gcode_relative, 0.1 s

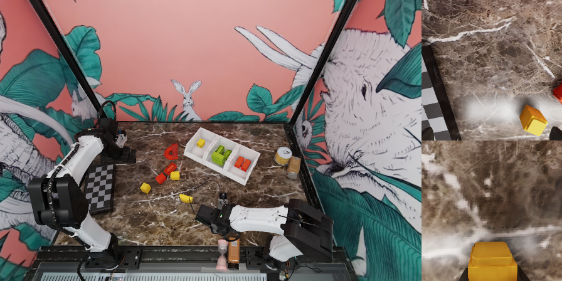R 131 -119 27, 31 -4 -95, -3 -100 3, 31. L 358 324 152, 22 1 -98, 3 -100 0, 91. Camera -118 -61 887, 63 -1 -77, 0 -100 1

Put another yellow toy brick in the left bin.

T1 G91 G1 X9.1 Y2.5 Z8.3 A0.2 B-0.6 C0.6 S0.0
